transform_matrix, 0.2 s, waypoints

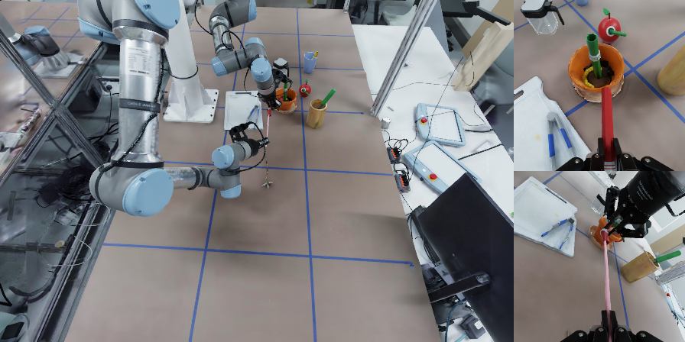R 406 -347 116, 48 71 -52, 76 -4 65, 7. L 430 -117 120, 17 36 -92, 82 -57 -8, 16. Camera 410 -1123 1006, -3 57 -82, 100 5 0
right matrix: -0.437 0.762 0.479 0.406 0.706 -0.040 0.707 -0.347 0.557 0.647 -0.521 0.116; gripper: 0.007
left matrix: 0.553 0.816 0.168 0.430 0.736 -0.573 0.359 -0.117 0.389 -0.075 -0.918 0.120; gripper: 0.016

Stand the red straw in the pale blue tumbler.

right matrix: -0.427 0.766 0.480 0.406 0.708 -0.047 0.705 -0.348 0.563 0.641 -0.522 0.116; gripper: 0.000
left matrix: 0.201 0.980 0.003 0.424 0.881 -0.182 0.436 -0.115 0.428 -0.085 -0.900 0.122; gripper: 0.000
